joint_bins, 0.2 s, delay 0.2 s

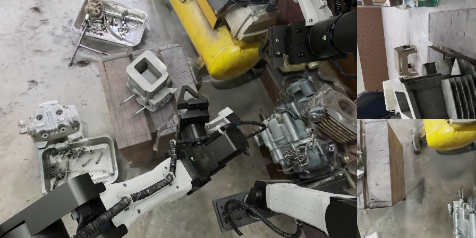R joints -13 77 97 -83 -7 -11, 279 -313 627, 46 1 -89, -1 -100 -2, 94. L joints -73 117 72 1 -60 49, 277 -137 442, 93 -9 -34, -34 1 -94, 93. Camera 50 20 1025, 31 -21 -93, -26 -96 13

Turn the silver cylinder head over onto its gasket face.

128 128 128 128 128 128 255 128 128 128 128 128 128 255
